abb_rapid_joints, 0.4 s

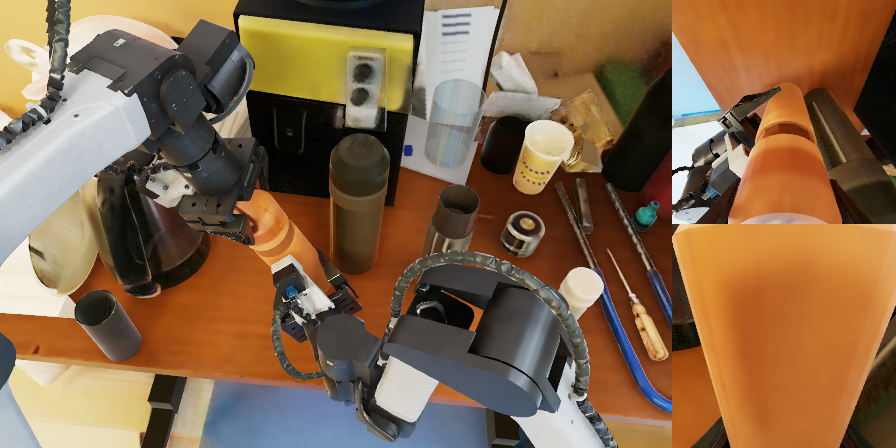R joints 61 128 41 83 40 -19, 319 33 78, 94 34 -6, 34 -86 38, 61. L joints -30 103 103 -77 15 -107, 307 86 216, 7 -33 -94, 96 -22 15, 60. Camera -84 -3 735, 59 -2 -81, -1 -100 1
T_ROB_R: MoveAbsJ [60.7,128.0,40.5,83.2,40.3,-19.3], vmax, fine, tool0;
T_ROB_R: g_MoveTo 60.8;
T_ROB_L: MoveAbsJ [-29.8,102.7,103.3,-76.9,14.5,-107.2], vmax, fine, tool0;
T_ROB_L: g_MoveTo 60.0;

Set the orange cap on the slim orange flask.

T_ROB_R: MoveAbsJ [60.6,128.0,40.6,83.4,40.1,-19.6], vmax, fine, tool0;
T_ROB_R: g_MoveTo 19.4;
T_ROB_L: MoveAbsJ [-30.3,101.1,102.3,-76.1,14.1,-107.9], vmax, fine, tool0;
T_ROB_L: g_MoveTo 19.6;
